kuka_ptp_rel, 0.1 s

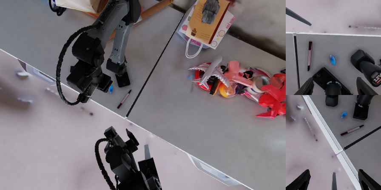R joints 105 56 46 -40 0 0, -72 -38 178, -17 62 -77, 97 26 0, 81. L joints -134 49 53 -79 0 0, -104 200 169, -18 -19 -97, -73 68 1, 69. Camera 47 3 812, 5 16 -99, 96 -28 0

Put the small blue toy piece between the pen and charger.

END
